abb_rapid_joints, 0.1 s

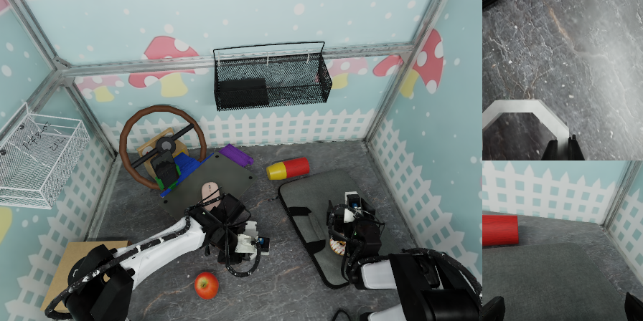R joints -1 88 12 67 6 -9, 366 -333 117, 98 -13 -17, -10 -98 18, 92. L joints -44 100 69 -43 24 57, 223 2 87, -9 -47 -88, -98 22 -2, 9. Camera -50 1 861, 64 0 -77, -4 -100 -3
T_ROB_R: MoveAbsJ [-1.4,88.3,11.8,66.8,6.4,-9.0], vmax, fine, tool0;
T_ROB_R: g_MoveTo 92.0;
T_ROB_L: MoveAbsJ [-44.2,100.0,69.1,-43.2,23.8,56.8], vmax, fine, tool0;
T_ROB_L: g_MoveTo 8.7;

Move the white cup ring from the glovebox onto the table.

T_ROB_L: MoveAbsJ [-44.4,105.3,65.8,-33.7,26.2,60.1], vmax, fine, tool0;
T_ROB_L: g_MoveTo 0.0;
